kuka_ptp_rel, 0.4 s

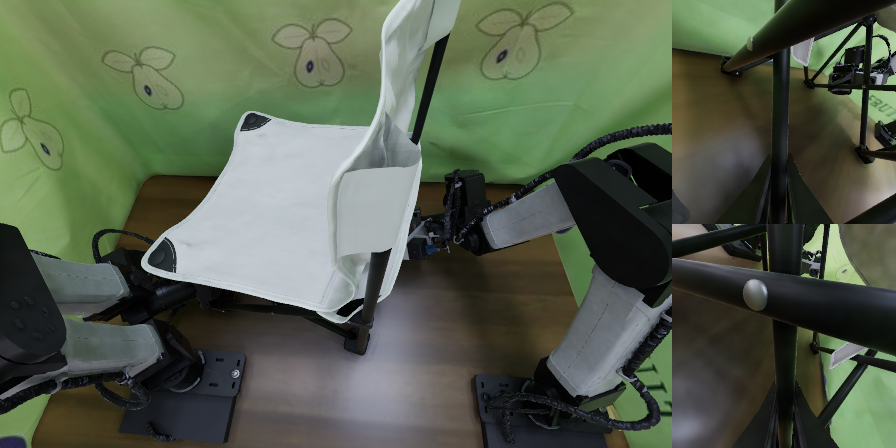R joints 21 114 40 29 -69 -89, 272 -31 63, -8 96 -26, 67 24 70, 13. L joints 39 80 10 -17 70 57, 192 253 52, 61 -72 -34, -56 -69 46, 14. Camera -27 8 620, 50 8 -86, 8 -100 -4

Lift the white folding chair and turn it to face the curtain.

R: PTP_REL {A1 4.17, A2 -12.71, A3 -9.47, A4 16.80, A5 13.78, A6 19.08}
R: GRIP(7.9)
L: PTP_REL {A1 1.15, A2 6.71, A3 15.34, A4 -28.82, A5 -1.16, A6 28.50}
L: GRIP(8.4)
